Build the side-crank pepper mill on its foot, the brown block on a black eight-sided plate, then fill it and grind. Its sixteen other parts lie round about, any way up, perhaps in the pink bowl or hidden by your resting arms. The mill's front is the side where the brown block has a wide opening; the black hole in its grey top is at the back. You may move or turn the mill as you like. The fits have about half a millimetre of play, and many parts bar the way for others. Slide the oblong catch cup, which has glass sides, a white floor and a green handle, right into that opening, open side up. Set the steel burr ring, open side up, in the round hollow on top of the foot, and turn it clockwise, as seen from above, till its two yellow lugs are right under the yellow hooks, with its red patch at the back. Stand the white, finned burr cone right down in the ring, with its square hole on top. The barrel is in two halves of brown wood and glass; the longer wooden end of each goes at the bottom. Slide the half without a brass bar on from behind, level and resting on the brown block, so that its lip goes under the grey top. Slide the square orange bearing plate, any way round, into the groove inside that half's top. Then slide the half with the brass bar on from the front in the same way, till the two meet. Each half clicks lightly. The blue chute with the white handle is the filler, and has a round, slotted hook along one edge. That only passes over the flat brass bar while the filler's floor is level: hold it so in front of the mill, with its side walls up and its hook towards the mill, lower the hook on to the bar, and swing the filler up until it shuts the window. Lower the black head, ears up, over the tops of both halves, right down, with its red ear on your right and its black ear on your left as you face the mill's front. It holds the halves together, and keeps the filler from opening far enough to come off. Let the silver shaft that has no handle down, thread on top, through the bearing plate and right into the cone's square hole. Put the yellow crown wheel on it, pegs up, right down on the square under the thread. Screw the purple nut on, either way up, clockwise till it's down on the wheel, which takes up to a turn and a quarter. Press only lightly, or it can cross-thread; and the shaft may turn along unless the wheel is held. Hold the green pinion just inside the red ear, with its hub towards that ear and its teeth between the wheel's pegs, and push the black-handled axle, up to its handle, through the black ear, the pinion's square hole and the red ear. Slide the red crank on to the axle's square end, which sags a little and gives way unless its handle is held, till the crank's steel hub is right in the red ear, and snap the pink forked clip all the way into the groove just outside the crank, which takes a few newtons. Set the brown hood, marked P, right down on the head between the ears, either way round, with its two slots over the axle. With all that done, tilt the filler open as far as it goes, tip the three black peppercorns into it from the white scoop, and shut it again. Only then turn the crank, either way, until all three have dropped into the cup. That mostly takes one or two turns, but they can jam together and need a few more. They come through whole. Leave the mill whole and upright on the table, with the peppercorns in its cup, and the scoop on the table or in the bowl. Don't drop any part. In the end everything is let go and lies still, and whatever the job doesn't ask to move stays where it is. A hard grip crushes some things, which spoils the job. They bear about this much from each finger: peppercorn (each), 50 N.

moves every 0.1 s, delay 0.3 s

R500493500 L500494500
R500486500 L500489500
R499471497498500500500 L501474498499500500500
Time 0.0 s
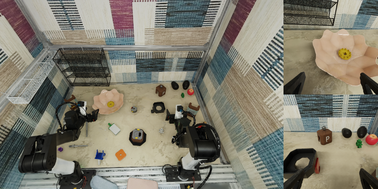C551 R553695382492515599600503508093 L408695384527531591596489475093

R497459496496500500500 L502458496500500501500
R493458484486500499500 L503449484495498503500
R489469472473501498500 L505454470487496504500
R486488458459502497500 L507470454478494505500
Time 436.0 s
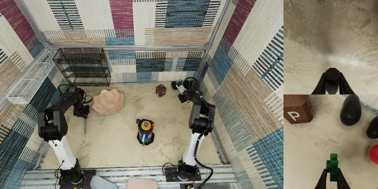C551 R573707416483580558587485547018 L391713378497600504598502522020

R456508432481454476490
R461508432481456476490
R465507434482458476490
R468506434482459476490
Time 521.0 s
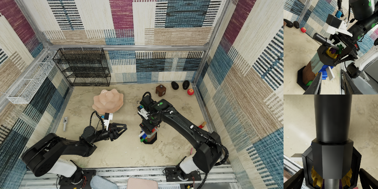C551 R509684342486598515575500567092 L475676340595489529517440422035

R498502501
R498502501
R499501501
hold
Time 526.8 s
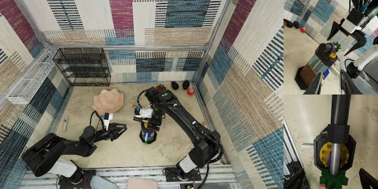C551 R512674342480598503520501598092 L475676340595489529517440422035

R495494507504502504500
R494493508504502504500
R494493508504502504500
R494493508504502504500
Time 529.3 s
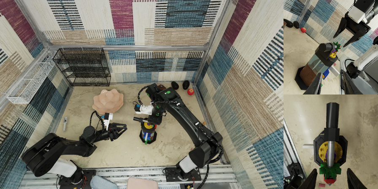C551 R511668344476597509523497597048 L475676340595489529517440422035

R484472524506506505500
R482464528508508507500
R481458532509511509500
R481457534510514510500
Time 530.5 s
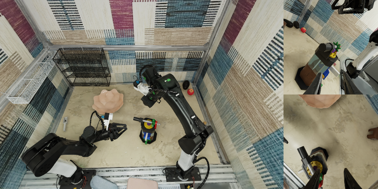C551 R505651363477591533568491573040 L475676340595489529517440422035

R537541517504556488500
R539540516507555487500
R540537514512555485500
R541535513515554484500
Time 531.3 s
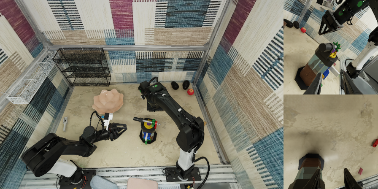C551 R525676366528592526595476482040 L475676340595489529517440422035

R549521508524534486500
R554522509521527491500
R563525508518518496500
R568522508517512501500
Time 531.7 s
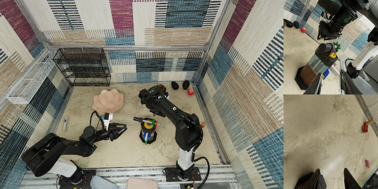C551 R536685366552582524574471439040 L475676340595489529517440422035

R571520505519506503500
R571522504518501502500
R564524499517497500500
R557521500516495498500
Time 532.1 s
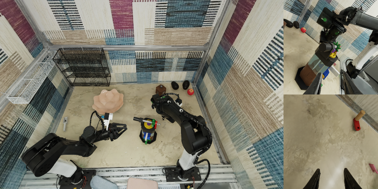C551 R557696363557579520556479420040 L475676340595489529517440422035

R547515500516494495500
R541510499515494493500
R534506499513494491500
R531503498512495491500
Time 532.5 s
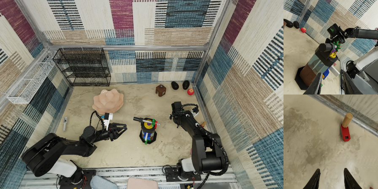C551 R579706355556579526552492415040 L475676340595489529517440422035

R527503504509496491500
R524504508507497492500
R519503513505497494500
R515504513504497495500
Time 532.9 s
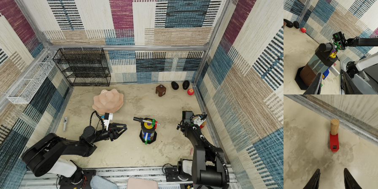C551 R589711351558573535553499415040 L475676340595489529517440422035

R509503510502498496500
R506501507501498496500
R505500504500499496500
R504501502500500496500
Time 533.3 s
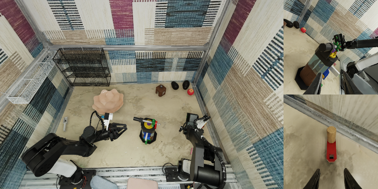C551 R594713353559570540555501416040 L475676340595489529517440422035

R504501500500500497500
R504502500499500497500
R504502499499501497500
R504500499
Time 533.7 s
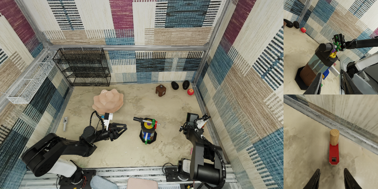C551 R594713354559569542556502417040 L475676340595489529517440422035

R504499498
R503498498
R502499498
hold
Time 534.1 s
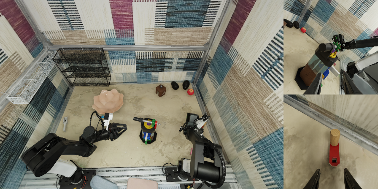C551 R595713354560568542556501417040 L475676340595489529517440422035

hold
hold
hold
hold
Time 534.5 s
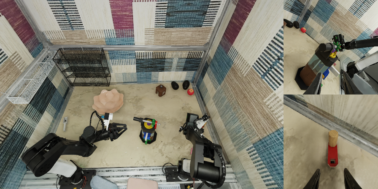C551 R595713354561568541556500417040 L475676340595489529517440422035

R502503502
R505506503
R510511506
R512516508
R512516512
R510514515502496501500
R507509516503496501500
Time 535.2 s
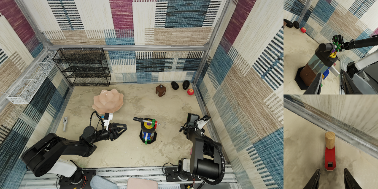C551 R598715354563568539554499416040 L475676340595489529517440422035

R505506515503496501500
R501503513503496501500
R499501510503496501500
R498499509503497501500
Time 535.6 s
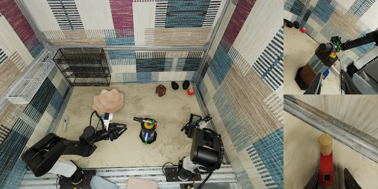C551 R602720355563568537553497415040 L475676340595489529517440422035

R498500507502497502500
R497501505501497502500
R497502505501497502500
R497501505
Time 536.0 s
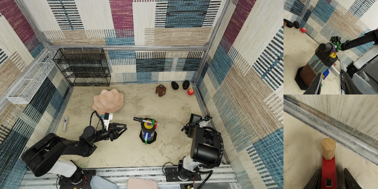C551 R603720357563567539554499416040 L475676340595489529517440422035

R498501503
R499501502
hold
hold
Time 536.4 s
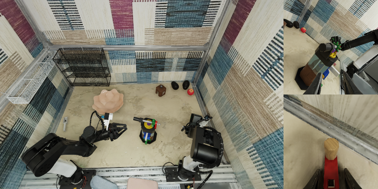C551 R603721357561567541556500417040 L475676340595489529517440422035

hold
hold
hold
R501499500500501500471
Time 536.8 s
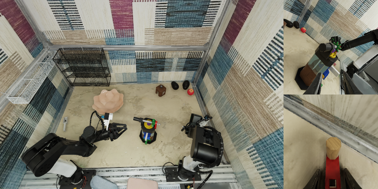C551 R602721358561568542556500417040 L475676340595489529517440422035

R501499500500501500471
R501492500500501500484
R501484500500501500490
R501474499500501500490
R501466499501501499490
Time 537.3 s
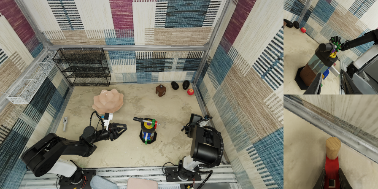C551 R602721358561568542556500417022 L475676340595489529517440422035

R500474498
R499488496
R499499494497501501490
R499500495
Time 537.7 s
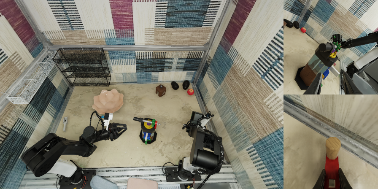C551 R603714359561566543556502417022 L475676340595489529517440422035

R500498497
R500496499
R501495500
R501495501
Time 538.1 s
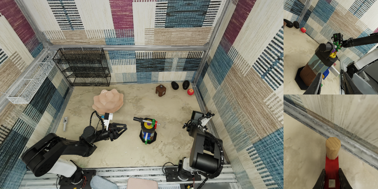C551 R602713358561568541556500417022 L475676340595489529517440422035

R501495501
R501497501
R501498500
hold
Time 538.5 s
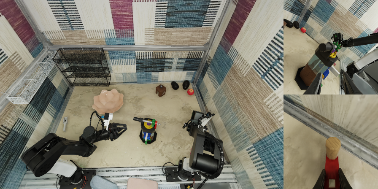C551 R602713358560568541556500417022 L475676340595489529517440422035

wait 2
R497500502500496500490
R494500503500492500490
R483500508500479499490
R473503512499467499490
R463506514498456499490
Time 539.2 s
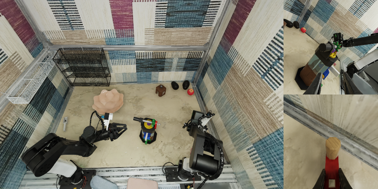C551 R602712358561568542556500417022 L475676340595489529517440422035

R457506518498449499490
R452505522499444499490
R448504523500441499490
R445504521500439499490
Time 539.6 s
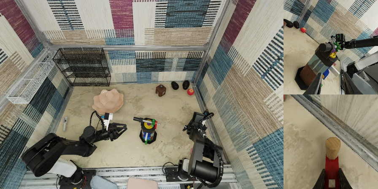C551 R596711360549568555576499435022 L475676340595489529517440422035

R443504520500438500490
R443504520500438500490
R442502518501438501490
R440503514501438501490
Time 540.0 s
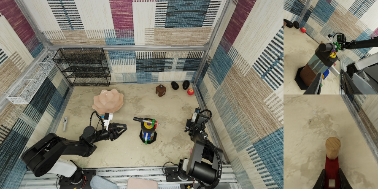C551 R583712366512569571599498485022 L475676340595489529517440422035

R439505509500438502490
R438505505500439503490
R437506502499439504490
R438506497498441506490
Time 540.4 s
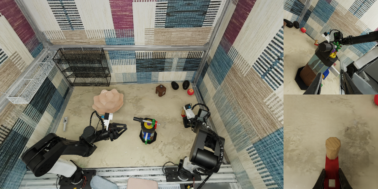C551 R572712374476570567593496538022 L475676340595489529517440422035

R441506493497444507490
R447506488496450508490
R451505484495455508490
R457505481494462509490
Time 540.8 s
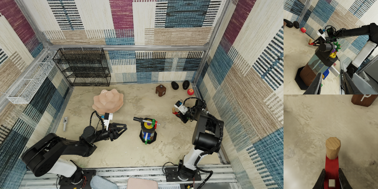C551 R559712381447572545559493580022 L475676340595489529517440422035

R462504480494468509490
R468509479493476510490
R474513480493482510490
R479518481493489510490
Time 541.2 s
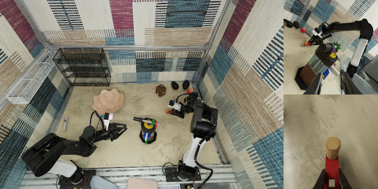C551 R551713384437574524527493596022 L475676340595489529517440422035

R483521483493493510490
R485518485494496509490
R485518486494497509490
R485515487495497509490
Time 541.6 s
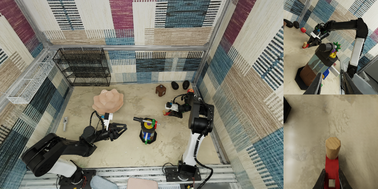C551 R547716382434574512512494599022 L475676340595489529517440422035

R485513487495497509490
R485511487494498509490
R485509486494498509490
R485508486494498509490
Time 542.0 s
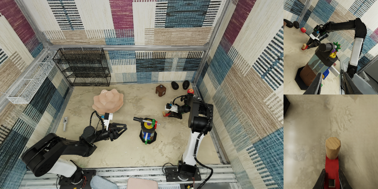C551 R547719382433574511510494599022 L475676340595489529517440422035

R485508485493498509490
R485508485493498509490
R487506486494498508490
R491503489495499506490
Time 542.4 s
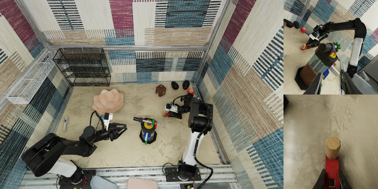C551 R547720382433573511510494599022 L475676340595489529517440422035

R494503491496499503490
R497502494497500501490
R500501497
R501501499
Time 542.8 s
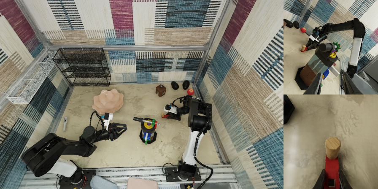C551 R543721379427568508509498600022 L475676340595489529517440422035

R502501500
R502501500
R502501501
R502501501
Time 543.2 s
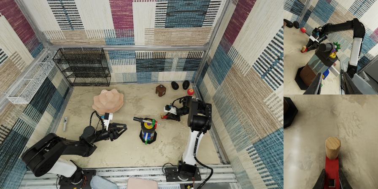C551 R542721378427568507509500600022 L475676340595489529517440422035

R502501501
R502501501
R502501501
R502501501
R502501501
R501500500
R500500500500500500490
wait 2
R500500500500500500519
R500500500500500500519
R500499500500500501514
R498498500
R498497501
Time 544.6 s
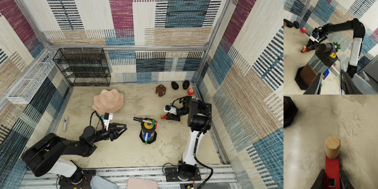C551 R543722378428569506509500600039 L475676340595489529517440422035

R498497501
R502495501
R505494501501501501500
R513487501
R519481502
R523477503
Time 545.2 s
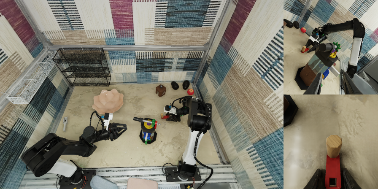C551 R543722378428569505509501600039 L475676340595489529517440422035

R522477502
R513484498
R506489497
R503493498
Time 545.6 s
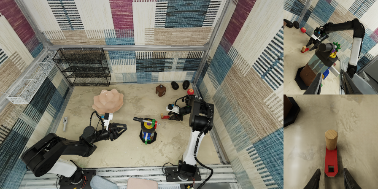C551 R548718378428569507510501599039 L475676340595489529517440422035

R503493501
R503494502
R504494503
R504494503
